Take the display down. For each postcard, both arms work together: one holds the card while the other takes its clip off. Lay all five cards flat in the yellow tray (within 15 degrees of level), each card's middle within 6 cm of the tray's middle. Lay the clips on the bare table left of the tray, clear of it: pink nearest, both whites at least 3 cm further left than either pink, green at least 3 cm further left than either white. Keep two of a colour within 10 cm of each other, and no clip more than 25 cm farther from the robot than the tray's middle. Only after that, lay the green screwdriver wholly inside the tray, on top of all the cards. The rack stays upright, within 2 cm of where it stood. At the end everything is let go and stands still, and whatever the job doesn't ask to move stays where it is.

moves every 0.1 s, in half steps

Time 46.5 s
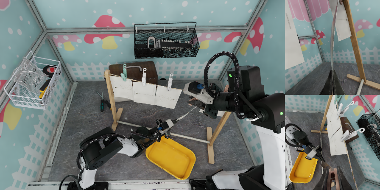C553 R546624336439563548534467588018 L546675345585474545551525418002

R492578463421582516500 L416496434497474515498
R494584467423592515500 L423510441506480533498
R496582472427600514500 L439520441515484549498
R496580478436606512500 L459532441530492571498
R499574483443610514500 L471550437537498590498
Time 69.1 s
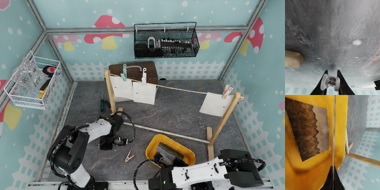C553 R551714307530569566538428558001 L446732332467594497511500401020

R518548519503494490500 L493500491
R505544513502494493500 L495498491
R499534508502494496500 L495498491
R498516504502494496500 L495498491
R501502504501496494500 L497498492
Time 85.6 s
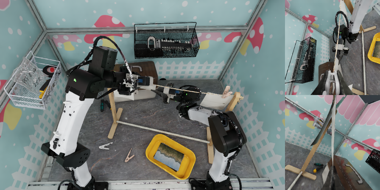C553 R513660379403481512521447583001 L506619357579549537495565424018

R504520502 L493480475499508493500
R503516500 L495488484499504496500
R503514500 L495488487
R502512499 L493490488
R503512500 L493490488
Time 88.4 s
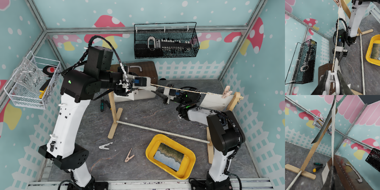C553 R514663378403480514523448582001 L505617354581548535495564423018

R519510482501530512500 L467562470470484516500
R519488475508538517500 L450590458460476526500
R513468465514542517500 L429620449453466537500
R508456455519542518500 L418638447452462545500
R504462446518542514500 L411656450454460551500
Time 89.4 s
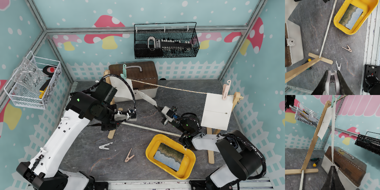C553 R517669360419478555559461571001 L476667333532593517507516402018

R540546454420536512500 L404650455476482564500
R541558448407536514500 L403648457478484566500
R540572444406536510500 L402644459483488566500
R541588442406538503500 L402644459483492566500
R543602438412536488500 L402636459488496565500
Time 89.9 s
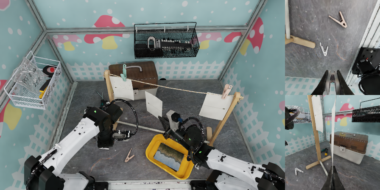C553 R522673346431503573573503569001 L459697322493600499512500401018

R547606433417536478500 L405628463489500564500
R553594428429534467500 L415612470493502556500
R554576423438532460500 L423600473494504551500
R563568415449530448500 L442582484498504540500
R570568410456526438500 L457570490499506531500
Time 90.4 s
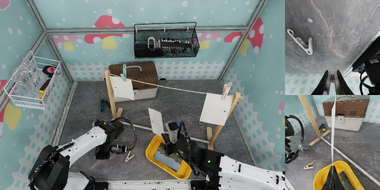C553 R527687329447546571583512555001 L446718315466594492513496401018

R581570409470518419500 L472562497502506522500
R590570410482512405500 L478560497502506516500
R595562421499502394500 L482552496500504513500
R598548434512494392500 L484544495499504511500
R597532455523490393500 L484528495499504511500
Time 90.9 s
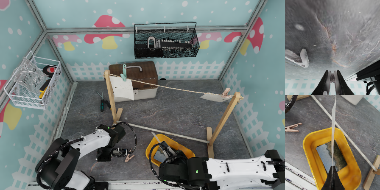C553 R536701310483575564575467558001 L445728316464593493513498401018

R588518470527484395500 L483516491497504512500
R573506483527484408500 L480508488497504512500
R562496492526482416500 L478506484495504514500
R550494502522484434500 L476504483494504515500
R541498506519484447500 L475504481494506515500
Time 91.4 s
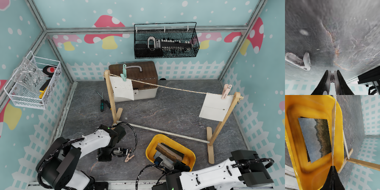C553 R546708305515567573541429558001 L446729317465593495513500401018

R532512518516488465500 L475504481492506516500
R528528526512490476500 L475504481491506515500
R524542527508492484500 L475502481491504515500
R512546526507494489500 L477502480491504515500
R504540518505492494500 L477502480491506515500
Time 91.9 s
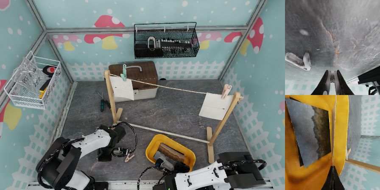C553 R550717308520563575532423556001 L446729317465593495513500401018

R500532513505492494500 L477502480491506515500
R499514508505492496500 L477502480491504515500
R502500506505494494500 L475502481491504515500
R505498504504496495500 L475502481491504515500
R507498502501496494500 L477502480491504515500
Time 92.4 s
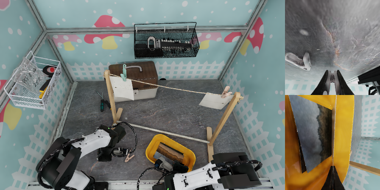C553 R549720309519562577531422555001 L446729317465593495513500401018

R507498502501496494500 L477502480491506515500
R507496502501498494500 L477502480491506515500
R507496502501498494500 L475502481491504515500
R507496502501498494500 L475502481493504513500
R507496502501498494500 L477502480491504515500
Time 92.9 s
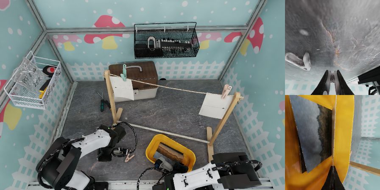C553 R549720309518561577530422555001 L446729317465593495513500401018

R507496502501498494500 L477502480491506515500
R507496502501498494500 L477502480491506515500
R507496502501498494500 L477502480491504515500
R507496502 L475502481491504515500
R507498502 L477502480491504515500
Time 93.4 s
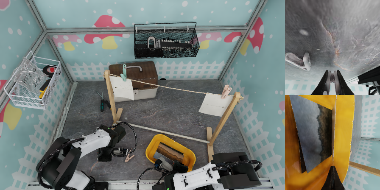C553 R549720309518561577530422555001 L446729317465593495513500401018

R507498502 L477502480493506513500
R506498501 L477502480491506515500
R506498501 L475502481491504515500
R506496501 L475502481493504513500
R506496501 L477502480491506515500
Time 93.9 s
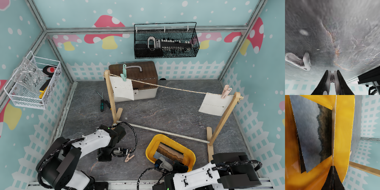C553 R550720309519561577529422555001 L446729317465593495513500401018

R506498501 L477502480493506513500
R506498501 L477502480493506513500
R504496499 L475502481491504515500
R504496499 L477502480491504515500
R504496499 L477502480493506513500
R504496499 L477502480493506513500
R506496501500500497518 L475502481491504515514
R506498501500500497518 L475502481491504515506
R506498501500500497513 L477502480491506515500
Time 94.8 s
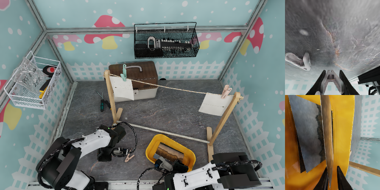C553 R550720309519561577529422555018 L446729317465593495513500401027

R504498499 L477502480491506515495
R504498499 L477502480491506515500
R504498499 L475502481491504515500
R506498501 L477502480493504513500
R501486489 L477502480493504513512
R498474478 L477502480491506515512
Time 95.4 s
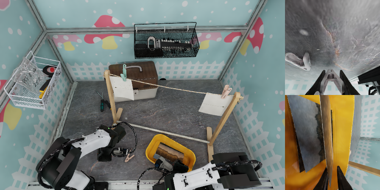C553 R550720309519561577528421555018 L446729317465593495513500401033

R493456462 L477502480491506515518
R489444450 L475502481491504515512
R489448463493512511500 L475484481493504513508
R495456484486520518500 L475464481491506515500
R489462511477532538500 L482438486490510510500
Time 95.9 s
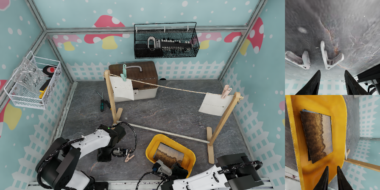C553 R546711303517564575535425556018 L446728317464593495513499401049

R475462530469538557500 L488416494490514503500
R453456544463536577500 L495400504485526491500
R431456549462530591500 L498392504478536482500
R409448559466516600507 L501388504478548474505
R391440565472506608507 L507390502479558470505
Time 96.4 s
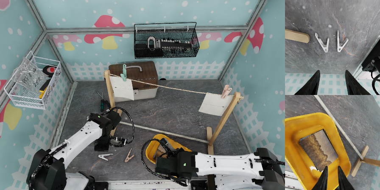C553 R542703315500581558579464551023 L449707325479598502500502400052

R372426577485486611510 L510390497485568468506
R361416585497470614507 L515392496490572467500
R356404592518450605509 L519396498498572468507
R349388592536438601506 L523400500504572469505
R349368590559426591509 L526404500508568471506
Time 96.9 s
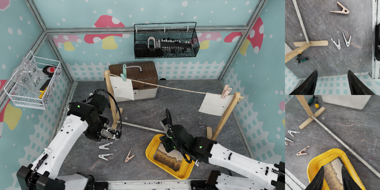C553 R526695334452569554581512557037 L453683333504599513466514407062

R355352588574422585507 L527404502513562472500
R366342585591420574508 L527406502519554472507
R378334578601420568505 L528408503520548474505
R391328565614420561500 L531410507522538473506
R405324554623424556500 L531408511522530470500
